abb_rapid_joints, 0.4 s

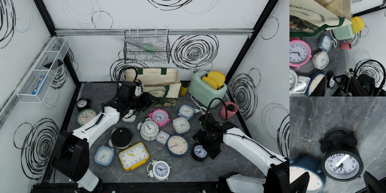R joints 18 71 43 -56 0 71, 194 -239 75, 11 3 -99, -78 -61 -10, 93. L joints -27 91 70 -10 31 -56, 370 17 247, 41 -80 -44, -6 -51 86, 41. Camera -126 74 886, 64 -1 -77, -1 -100 0
T_ROB_R: MoveAbsJ [17.7,71.1,43.1,-56.0,-0.1,70.7], vmax, fine, tool0;
T_ROB_R: g_MoveTo 92.7;
T_ROB_L: MoveAbsJ [-26.8,91.1,69.7,-10.1,31.4,-56.1], vmax, fine, tool0;
T_ROB_L: g_MoveTo 40.9;

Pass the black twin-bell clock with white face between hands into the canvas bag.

T_ROB_R: MoveAbsJ [17.6,80.4,42.9,-54.3,-0.8,70.6], vmax, fine, tool0;
T_ROB_R: g_MoveTo 93.5;
T_ROB_L: g_MoveTo 40.0;
